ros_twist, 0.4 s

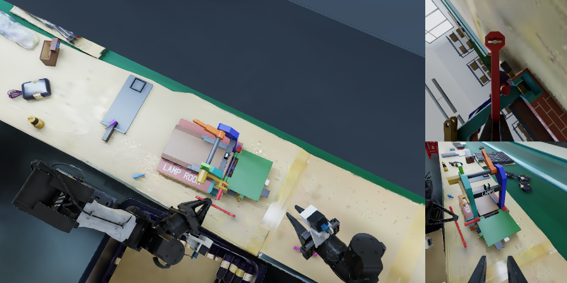R 208 -170 205, 38 83 -41, 91 -41 0, 25. L 148 35 78, 87 -39 -30, -2 59 -81, 8. Camera 64 -26 1053, 24 12 -96, 45 -89 0

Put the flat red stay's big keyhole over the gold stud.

right_twist: {linear: {x: 0.000, y: 0.000, z: 0.000}, angular: {x: 0.00, y: 0.00, z: 0.00}}
right_gripper: {position: 0.026}
left_twist: {linear: {x: 0.030, y: 0.003, z: -0.022}, angular: {x: 0.01, y: 0.00, z: 0.03}}
left_gripper: {position: 0.000}
